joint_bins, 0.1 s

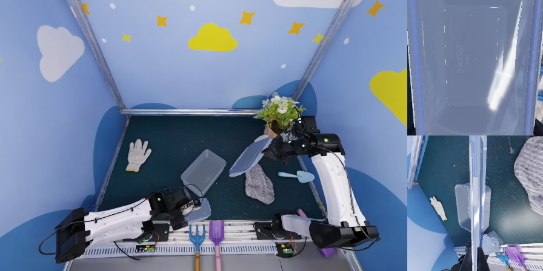R joints 6 71 89 -80 -30 47, 248 -212 301, 38 50 -78, -49 -60 -63, 2. L joints -63 52 25 -42 4 16, 70 137 34, 8 -32 -94, -97 -26 0, 86. Camera -136 69 885, 63 -3 -78, -2 -100 3

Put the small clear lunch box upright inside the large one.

128 128 128 128 128 128 0 125 126 130 121 127 125 128
